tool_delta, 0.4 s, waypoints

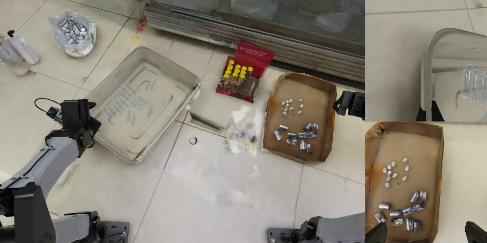R 515 612 347, 7 89 45, 97 5 -26, 90. L -325 726 334, -30 81 50, 54 -29 79, 7. Camera 800, 1 90 45, 100 -1 0

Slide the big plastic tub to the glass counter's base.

R500500500500500500502 L459571497508504483493
